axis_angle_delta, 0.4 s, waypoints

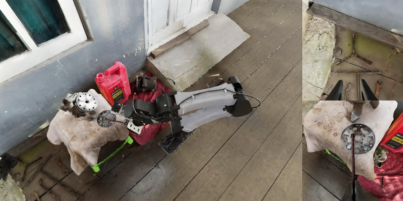R 172 -122 358, 57 37 -74, 54 -84 -1, 5. L 449 408 181, 45 17 -88, 34 -94 -1, 29. Camera -120 -17 1014, 39 -34 -85, -66 -75 -1

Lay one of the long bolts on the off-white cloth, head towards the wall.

right position: 0.7 12.1 2.4; rotation: 0.05 -0.34 -0.94 18.2; gripper: 0.0
left position: 0.0 0.0 0.0; rotation: 0.23 -0.03 0.97 0.1; gripper: 3.0
